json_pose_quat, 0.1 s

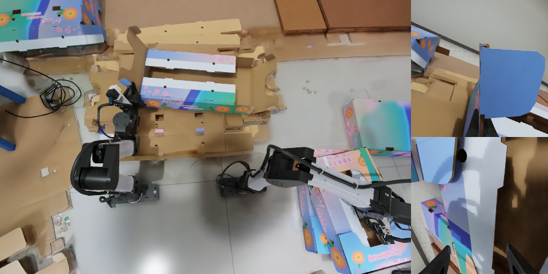R -127 -631 209, 8 -58 -81, -8 81 -59, 64. L 388 192 232, 98 -7 16, -13 -90 41, 3. Camera -151 -29 1017, 36 -6 -93, -8 -100 3
{"right": {"position": [-0.127, -0.631, 0.209], "rotation": [0.026, -0.048, 0.950, -0.307], "gripper": 0.064}, "left": {"position": [0.388, 0.192, 0.232], "rotation": [0.190, 0.638, 0.115, 0.738], "gripper": 0.003}}

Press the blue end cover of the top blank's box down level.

{"right": {"position": [-0.127, -0.632, 0.209], "rotation": [0.025, -0.051, 0.950, -0.307]}, "left": {"rotation": [0.190, 0.638, 0.114, 0.737], "gripper": 0.000}}
